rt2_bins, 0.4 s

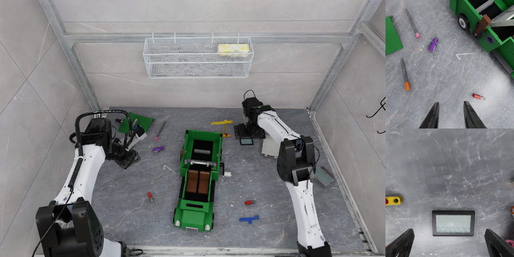R 537 -190 35, 26 0 -97, 3 -100 0, 89. L 340 284 181, 38 -35 -85, -68 -73 -1, 33. Camera -111 65 899, 63 0 -78, 0 -100 0

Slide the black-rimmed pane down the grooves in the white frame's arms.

0 129 128 120 128 128 129 9 128 128 128 128 128 128 165
